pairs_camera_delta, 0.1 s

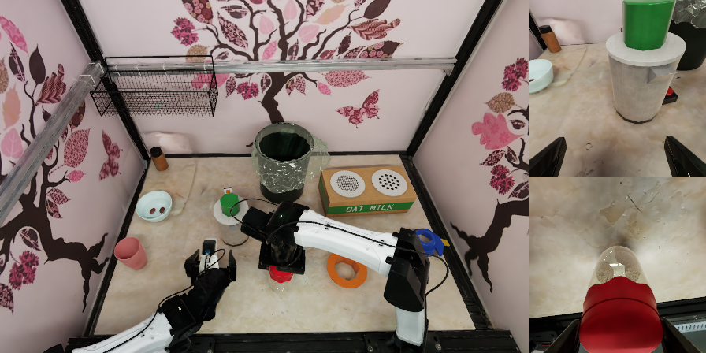R 46 253 779, 1 65 76, 99 10 -10, 67. L -150 229 835, -2 -50 87, 100 4 5, 91. Camera 905, -1 -65 -76

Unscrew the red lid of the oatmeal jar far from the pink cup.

R: position x=+5 y=-17 z=+8 rotation rx=-0.1 ry=+3.9 rz=+3.7 grip=-41 | L: position x=+1 y=+20 z=-9 rotation rx=+1.5 ry=-2.8 rz=-1.0
